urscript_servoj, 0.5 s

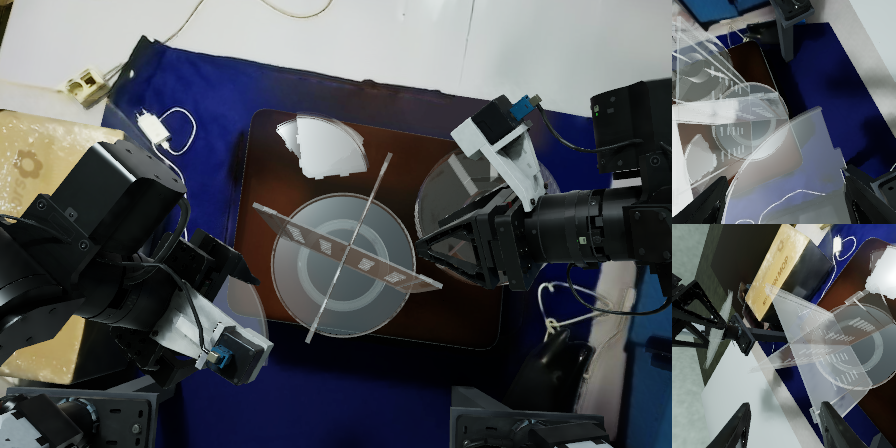R joints 10 83 80 -76 -50 -15, 245 -135 366, -1 78 -63, 50 -54 -67, 51. L joints -39 82 82 -78 30 75, 159 69 340, -18 -50 -85, -89 44 -8, 83. Camera 174 -38 835, 16 1 -99, 5 -100 0
servoj([0.1816, 1.4505, 1.4035, -1.3320, -0.8681, -0.2705]) # right
rq_move(118) # right
servoj([-0.6879, 1.4368, 1.4307, -1.3540, 0.5279, 1.3042]) # left
rq_move(30) # left

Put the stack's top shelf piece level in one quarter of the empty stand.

servoj([0.2769, 1.2636, 1.1353, -1.0614, -1.0341, 0.1897]) # right
rq_move(121) # right
servoj([-0.9311, 1.5108, 1.5437, -1.2088, 0.4103, 1.0011]) # left
rq_move(58) # left
